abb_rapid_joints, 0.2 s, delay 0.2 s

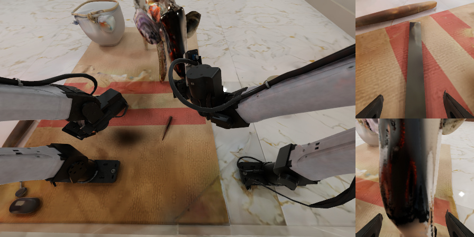R joints 55 94 35 36 36 13, 315 -20 134, 90 29 -31, 31 -95 1, 83. L joints -28 74 22 -46 -54 -99, 172 366 61, 32 75 -58, 92 -39 -1, 78. Camera -30 0 454, 48 1 -88, 1 -100 -1
T_ROB_R: MoveAbsJ [55.2,94.2,35.0,36.2,35.7,12.8], vmax, fine, tool0;
T_ROB_R: g_MoveTo 83.0;
T_ROB_L: MoveAbsJ [-28.2,74.4,22.4,-46.0,-54.0,-98.6], vmax, fine, tool0;
T_ROB_L: g_MoveTo 78.1;

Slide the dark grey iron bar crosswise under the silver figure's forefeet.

T_ROB_R: MoveAbsJ [55.1,94.7,34.9,36.8,35.6,12.8], vmax, fine, tool0;
T_ROB_R: g_MoveTo 59.8;
T_ROB_L: MoveAbsJ [-26.2,78.7,19.0,-35.5,-54.1,-95.0], vmax, fine, tool0;
T_ROB_L: g_MoveTo 78.4;
